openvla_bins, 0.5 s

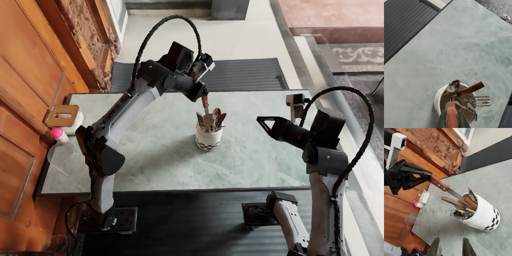R 222 -25 690, -66 -42 62, 64 11 76, 24. L 43 -127 767, 63 10 77, 60 58 -56, 12. Camera 892, 1 -51 -86

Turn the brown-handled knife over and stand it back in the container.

128 128 128 128 128 128 65 140 158 163 136 117 149 0
